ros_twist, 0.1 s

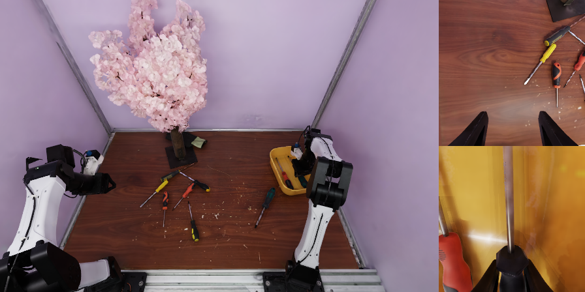R 431 -428 31, 4 1 -100, 17 -99 -1, 25. L 273 362 191, 42 -16 -89, -1 -98 18, 55. Camera -125 -54 860, 66 0 -75, 0 -100 0

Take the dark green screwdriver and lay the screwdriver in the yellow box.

right_twist: {linear: {x: 0.000, y: 0.000, z: 0.000}, angular: {x: 0.00, y: 0.00, z: 0.00}}
right_gripper: {position: 0.000}
left_twist: {linear: {x: 0.000, y: 0.000, z: 0.000}, angular: {x: 0.00, y: 0.00, z: 0.00}}
left_gripper: {position: 0.056}
